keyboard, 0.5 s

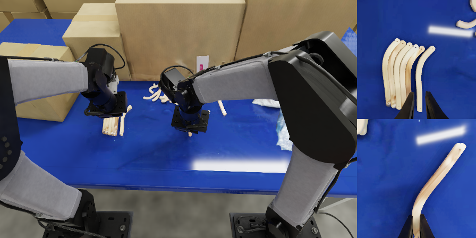R 37 533 367, 5 96 29, 98 1 -21, 10. L -202 504 408, 2 94 35, 100 -5 8, 17. Camera 562, 0 80 60, 100 1 0

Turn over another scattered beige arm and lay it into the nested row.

R> r32 w2 k11 e7 j16 x10 L> d32 r20 s15 i12 e11 l12 x1
